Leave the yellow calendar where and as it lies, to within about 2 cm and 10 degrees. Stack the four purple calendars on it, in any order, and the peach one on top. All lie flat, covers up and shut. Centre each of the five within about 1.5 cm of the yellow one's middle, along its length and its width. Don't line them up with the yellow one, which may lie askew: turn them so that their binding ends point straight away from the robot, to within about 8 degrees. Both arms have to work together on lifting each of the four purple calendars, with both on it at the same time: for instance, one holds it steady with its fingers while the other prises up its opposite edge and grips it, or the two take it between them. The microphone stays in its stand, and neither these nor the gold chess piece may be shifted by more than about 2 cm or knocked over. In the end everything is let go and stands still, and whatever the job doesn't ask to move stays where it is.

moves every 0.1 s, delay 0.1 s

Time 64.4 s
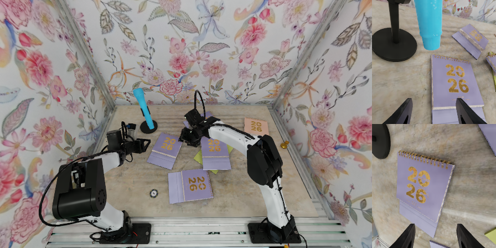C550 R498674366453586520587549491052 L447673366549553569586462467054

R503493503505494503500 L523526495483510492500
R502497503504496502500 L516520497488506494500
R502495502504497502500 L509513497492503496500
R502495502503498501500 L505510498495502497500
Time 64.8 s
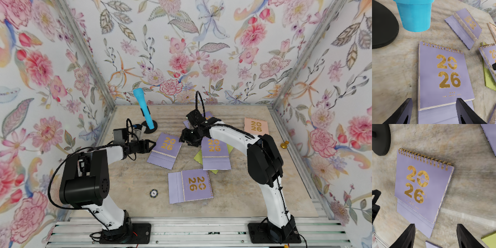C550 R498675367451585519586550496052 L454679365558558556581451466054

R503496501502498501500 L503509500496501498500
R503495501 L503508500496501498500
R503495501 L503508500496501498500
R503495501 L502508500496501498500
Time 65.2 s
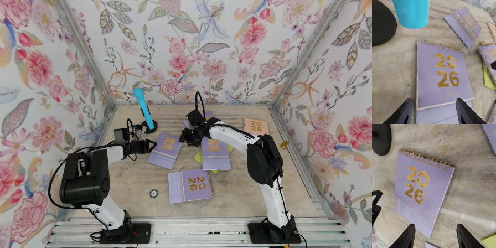C550 R498675367451585520586550497052 L454679365559559556580451467054

R503495501 L502507500497501498500
R503494501 L502505500
R501493501
R500492500
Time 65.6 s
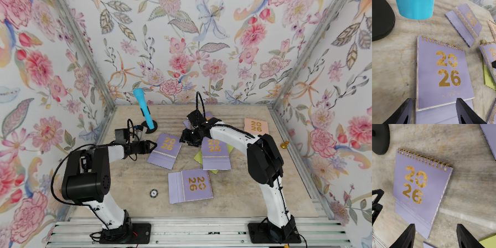C550 R499676367451585519587550498052 L455681365560559553579448468054

R499492500
R499494500
R499498500
hold
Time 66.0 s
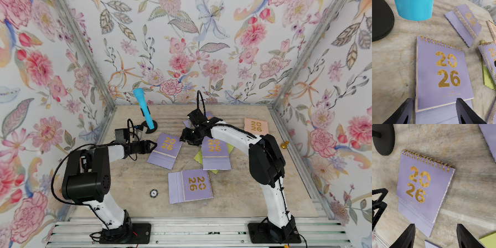C550 R499673367450584520586551499052 L455681365561559553579448467054

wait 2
L500506498
L501512495499500501500
L502517496
L503519496500500502500
L502519497
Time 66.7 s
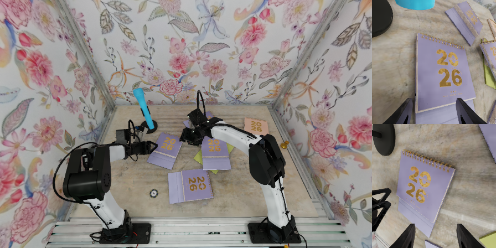C550 R499673367450584520586551499052 L456684364561559552579448467054

L500517498
L498510501502499501500
L498505503
L498502503
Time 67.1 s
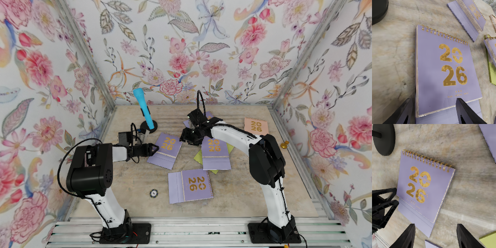C550 R499673367450584520586551499052 L457688364562559551578447467054

L498501502
L498502501
L499502501
L499502501
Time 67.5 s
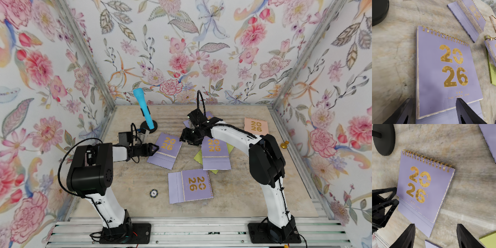C550 R499673367450584520586551499052 L457688365562559552578447467054

L499502500
L498503499
L498503498
L498503498
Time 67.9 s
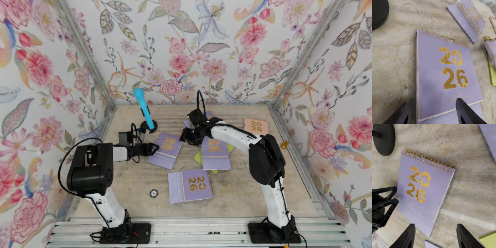C550 R499673367450584520586551499052 L457687365561559553579448466054

L498502499
hold
hold
hold
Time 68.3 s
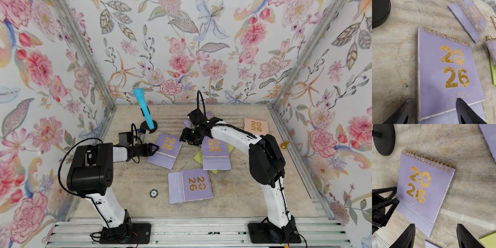C550 R499673367450584520586551499052 L456688365561559553579449467054

R501500500 L500501499499499500500
L500502498499497501500
R501501500 L507498496500493500500
R502501500 L514493495502490500500
R503502500 L519493491501485500500
R504504500 L519492490501482499500
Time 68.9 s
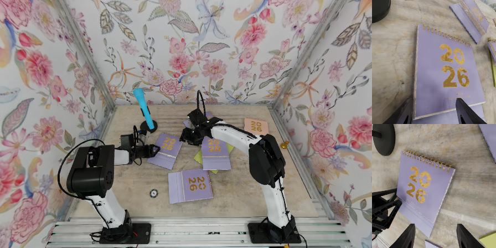C550 R499673367450584520586551499052 L459689363557559557581450471054

R505505501 L519492491501480498500
R506507501 L519492491501479498500
R506508500 L519493493501482498500
R506509499 L518493493501486498500
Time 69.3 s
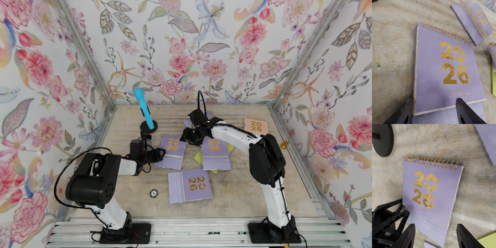C550 R500674367450584521586551498052 L467689358547560565585450484054

R505507499 L506495496500492499500
R505504500 L497497496500497500500
R505502501 L489496497499499500500
R505501500 L486494497498500500500
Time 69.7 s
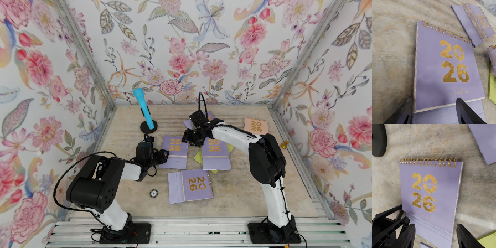C550 R501677368451585520586550497052 L470689356543560567586450490054

R505501500 L488471502498499499495
R504500499 L495447508499499498495
R504500499 L504448517501501496500
R504501499502498501500 L507462523502501494500
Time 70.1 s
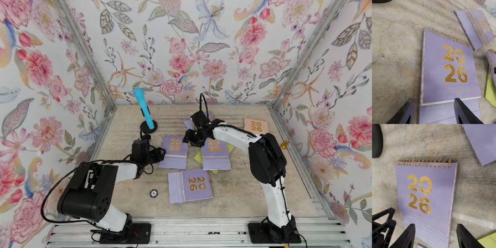C550 R503678368451585520586550496052 L467681358542560568586449492050

R503503499 L506492518498501495500
R502504499 L505506516496501495500
R501500500502498502500 L504511511497500497500
R501496500502498502500 L504510507498500498500
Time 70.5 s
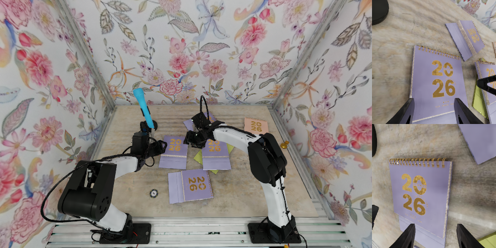C550 R504681367452585520587550496052 L469679363544560567584446493050

R501495500502498502500 L503502505
R501495499502498501500 L502496506
R500495499 L501491507504500499500
R500495499502498501500 L501491506504500499500
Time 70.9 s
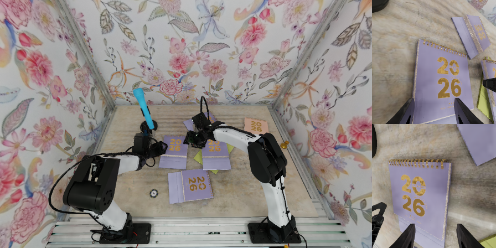C550 R504681368451585520586550496052 L469682363544562565584445496050

R500494499 L502491506503501499500
R500494499 L501492506503500499500
R499493500 L501492505
R499494501 L502492505
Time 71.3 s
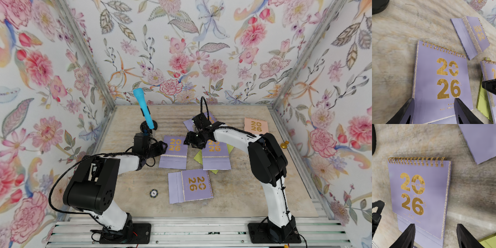C550 R504681367451585520586551498052 L469682363544562565583445495050

R500497501 L501493504
L501494503
R501502499 L501496502
R501502499 L501497501
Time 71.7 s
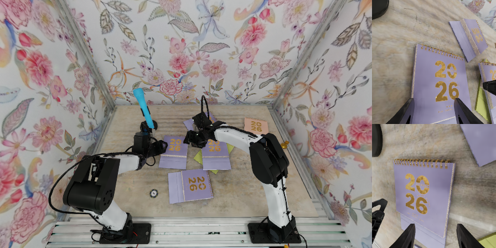C550 R504679368450584521586552499052 L469681364544560566583445495050

R500502499 L501498500
hold
hold
hold
R497503500500502500500 L501500506503499503510
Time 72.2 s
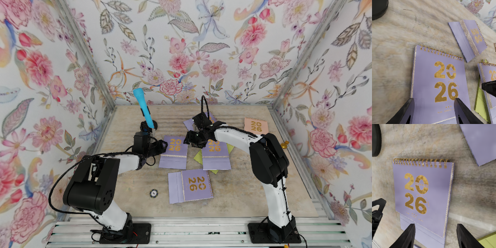C550 R504680368450584521586551499052 L469680364545560566583445494050

R493506501500504500500 L501500511505498507510
R490512502500508500500 L502505517507498509506
R487518502499510499500 L503511520508498512500
R489524501499509499500 L499524510504498511500
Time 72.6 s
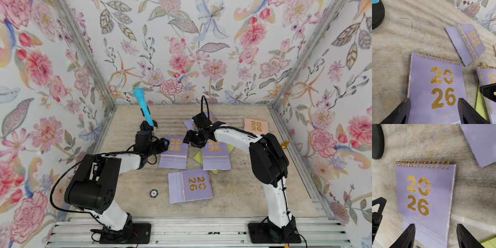C550 R503679368449583523585553497052 L471679368543558569585447491059

R493530501498507498500 L495531500500499509500
R498533501498506497500 L494525497500499505500
R501533501497505497500 L495521495499500503500
R501527500498503497500 L496517495
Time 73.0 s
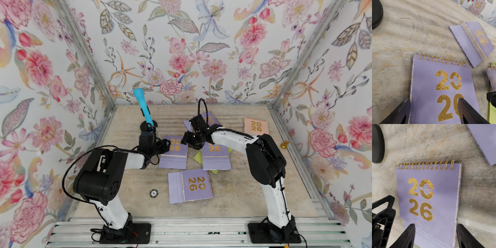C550 R500682368450582526584554493052 L471684369540558571587452490059

R500521500498502497500 L496513496
R500519500498502497500 L496514495498500503500
R500520500498502497500 L496515494498500503500
R500520500498502497500 L497515493497500503500
